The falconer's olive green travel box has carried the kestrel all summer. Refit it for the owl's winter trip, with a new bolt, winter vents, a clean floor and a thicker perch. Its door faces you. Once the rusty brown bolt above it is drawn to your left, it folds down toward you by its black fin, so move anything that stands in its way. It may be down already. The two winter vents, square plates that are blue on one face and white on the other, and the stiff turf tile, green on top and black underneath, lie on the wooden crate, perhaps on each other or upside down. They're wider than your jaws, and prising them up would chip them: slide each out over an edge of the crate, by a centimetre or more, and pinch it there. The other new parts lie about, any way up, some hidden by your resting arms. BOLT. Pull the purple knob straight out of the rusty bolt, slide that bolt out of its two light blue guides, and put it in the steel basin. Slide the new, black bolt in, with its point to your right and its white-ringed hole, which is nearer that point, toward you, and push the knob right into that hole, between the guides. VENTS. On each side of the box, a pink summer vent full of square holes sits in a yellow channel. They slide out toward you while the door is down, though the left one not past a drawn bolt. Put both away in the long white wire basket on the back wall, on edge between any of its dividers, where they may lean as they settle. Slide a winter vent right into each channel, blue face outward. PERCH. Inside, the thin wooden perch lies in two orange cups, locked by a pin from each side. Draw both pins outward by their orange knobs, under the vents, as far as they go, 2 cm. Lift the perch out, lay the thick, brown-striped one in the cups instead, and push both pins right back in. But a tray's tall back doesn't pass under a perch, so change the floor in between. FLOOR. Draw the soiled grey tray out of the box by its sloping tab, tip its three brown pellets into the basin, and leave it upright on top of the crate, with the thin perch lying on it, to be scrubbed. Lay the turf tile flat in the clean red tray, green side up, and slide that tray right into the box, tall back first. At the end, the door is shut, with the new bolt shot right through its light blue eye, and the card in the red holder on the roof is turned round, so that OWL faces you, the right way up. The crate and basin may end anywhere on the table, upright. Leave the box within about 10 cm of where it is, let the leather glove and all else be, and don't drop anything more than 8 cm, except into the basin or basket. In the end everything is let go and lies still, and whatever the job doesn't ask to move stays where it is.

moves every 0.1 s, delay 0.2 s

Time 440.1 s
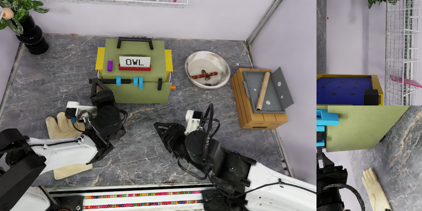C564 R509643299437545564538589475030 L460636336458500591501400500012

L511500502
L511500502
L512500502
L512500502
L513500502
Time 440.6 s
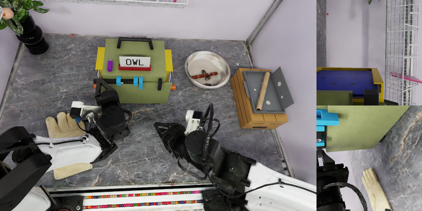C564 R509643299437545564538589475030 L463636336458500591501400500012

L516499503
L517499503499503501500
L517499503499504501500
L517499502499505501500
L513500502499504501500
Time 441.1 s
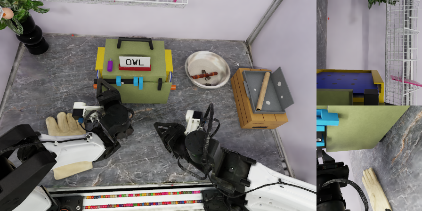C564 R509643299437545564538589475030 L463636336454500589501400500012

L511500502499504501500
L511500502499504501500
L511500502499504501500
L509500502499503500500
L506500501
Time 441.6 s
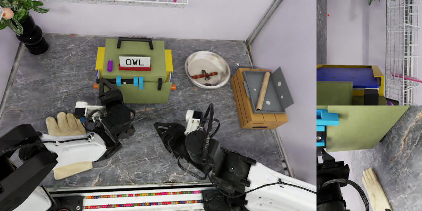C564 R509643299437545564538589475030 L466636337456500590501400501012

L503501501
hold
hold
hold
L499500501500500501514
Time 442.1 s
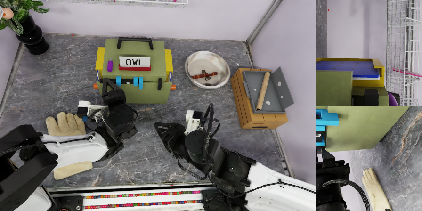C564 R509643299437545564538589475030 L468636337458501591501400501012

L499500501500500501509
L498500500500499501504
L497500500
L497500500
L497499500
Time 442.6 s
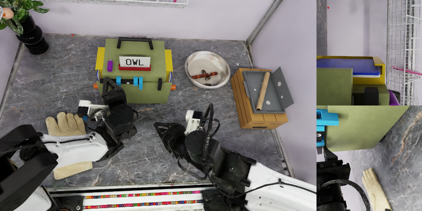C564 R509643299437545564538589475030 L469636337460501592501400501021

L496498500
L495497490501497498500
L493497480501496498500
L496493467499499502511
L498488457498503505511
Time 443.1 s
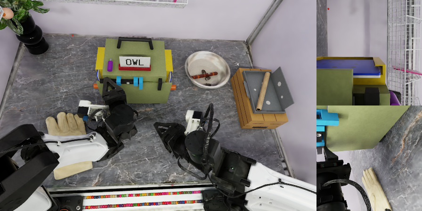C564 R509643299437545564538589475030 L469636337459501591502400502021

L497486467499502504507
L494488484496503509500
L493494499492504516500
L493495503489507521500
L495495504487510524500
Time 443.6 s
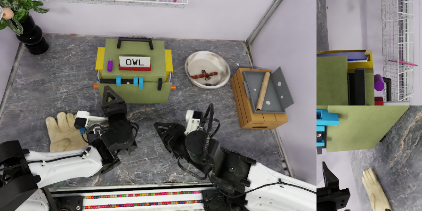C564 R509643299437545564538589475030 L471632326463500593507400503031

L499496504486512526500
L501498504485513527500
L502498505485513527500
L503496506485513527500
L503493506486513526500
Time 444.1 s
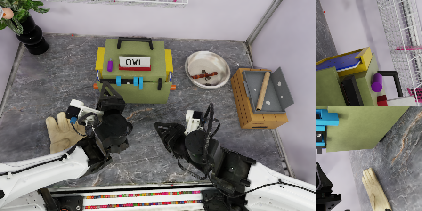C564 R509643299437545564538589475030 L469629327471504596530406513031

L503493505486513526500
L502494504486513526500
L502494503486513525500
L501495503486513525500
L500495502486513525500
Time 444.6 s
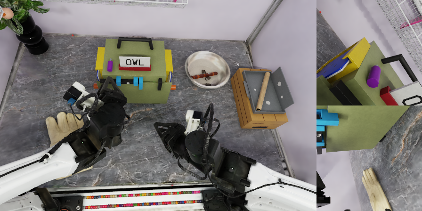C564 R509643299437545564538589475030 L471627330484515598561424521031

L499495502486513525500
L499495502486513525500
L499495502487512525500
L498495501487512525500
L498497501487512525500
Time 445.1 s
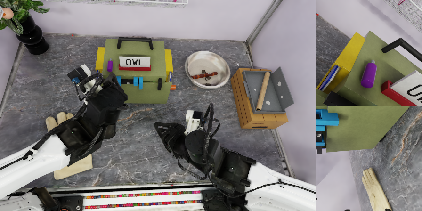C564 R509643299437545564538589475030 L472624333492527596583448521031

L497500502486512525500
L497503503486512525500
L497506503485512525500
L497508503485512525500
L497507503485512525500
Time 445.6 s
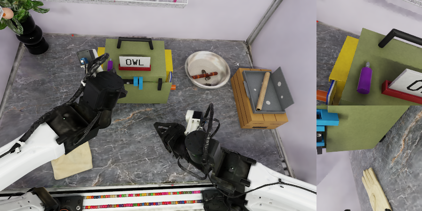C564 R509643299437545564538589475030 L472621335496539592596476514031

L497507501489509518500
L496506498493506512500
L495505496496503506500
L495502498497501503500
L496500499
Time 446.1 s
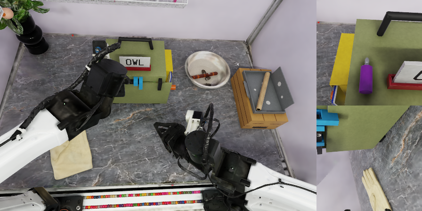C564 R509643299437545564538589475030 L472623336497550586600500504031

L496499499
L497497500
L498497500
L499496500
L500497500
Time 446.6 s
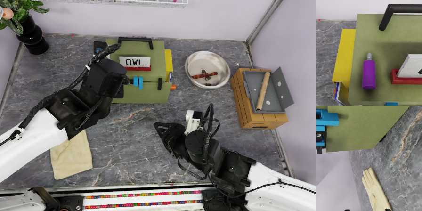C564 R509643299437545564538589475030 L471624336496553585600502503031

L500497500
hold
hold
L501499507502501498500
L502500515503502497500
L502502519504502497500
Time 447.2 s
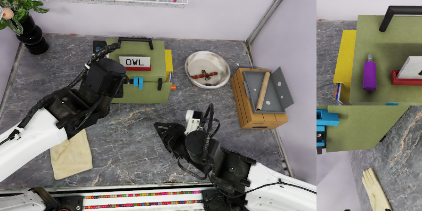C564 R509643299437545564538589475030 L471624336496553585600502503031

L503506519503502498500
L504511516
L504514514
L503514513
L503515512500501502500
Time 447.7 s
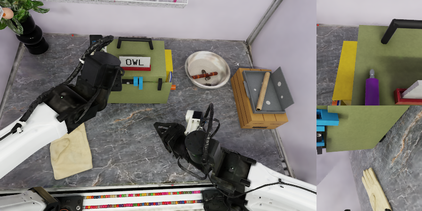C564 R509643299437545564538589475030 L470623342498550587600498503031

L502517511
L502516510
L502514509
L501514509499501502500
L502515509
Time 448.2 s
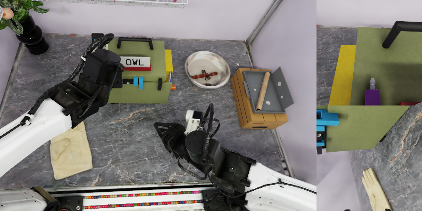C564 R509643299437545564538589475030 L470626345498550587600499503031

L501515509
L502511507
L503507505
L503506503
L503507503
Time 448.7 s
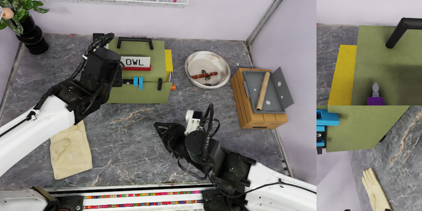C564 R509643299437545564538589475030 L469628348497551586600500504031

L503507502
L503507502
L502507501
L501507500
L500506500
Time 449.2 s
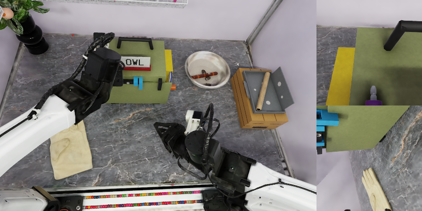C564 R509643299437545564538589475030 L470628348498550586600500503031

L500503500
hold
hold
hold
L500500499499500500469
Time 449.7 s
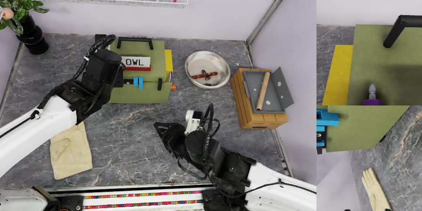C564 R509643299437545564538589475030 L470630349498551586600500502031

L500501499499500500469
L500501499499500500487
L499500499499500500487
L499500499499500500487
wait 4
L498492489498498500490
L498483479497497500490
L502483465497497500490
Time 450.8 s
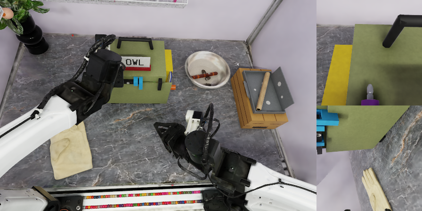C564 R509643299437545564538589475030 L470630349498551586600500502015

L506483455
L508484453502497499490
L509492456503496499490
L509504459503495500490
L511510462503495500490
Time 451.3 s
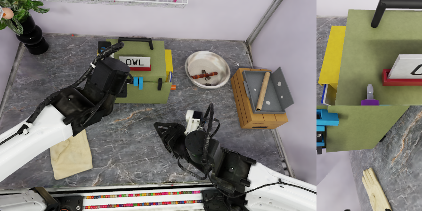C564 R509643299437545564538589475030 L475626336499555584600500501015

L513513475504496499490
L512510487506496498490
L510508497507495497490
L512507501507496497490
L513507502507497497490
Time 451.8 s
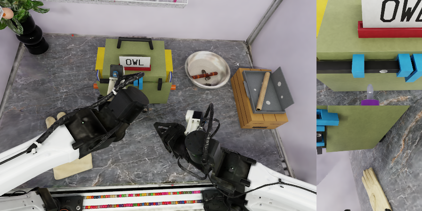C564 R509643299437545564538589475030 L482631324500555583600502499015

L510504502506498498490
L506501505505498498490
L504499508505498499490
L502500509504498499490
L502500510503498500490
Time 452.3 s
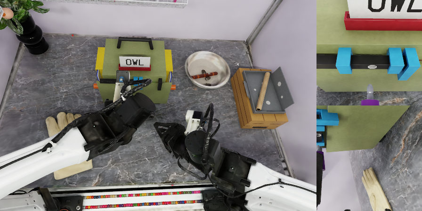C564 R509643299437545564538589475030 L486635324499553585600500500015

L500500511503499500490
L501499510503499500490
L502496508503500499490
L504496504503500499490
L504496503503500499490
